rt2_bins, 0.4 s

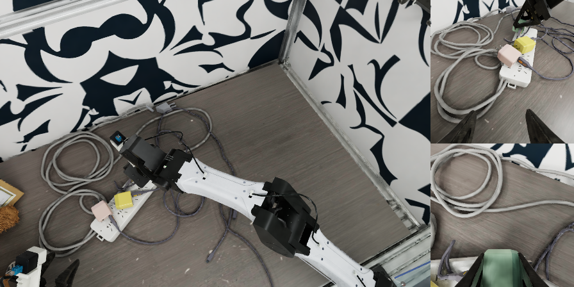R 557 54 59, 61 31 -73, 44 -90 -1, 41. L 384 290 83, 62 -58 -52, -67 -74 2, 65. Camera 164 -9 776, 43 -20 -88, -45 -89 -1

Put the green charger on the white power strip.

0 128 127 128 128 128 127 255 128 128 128 128 128 128 79
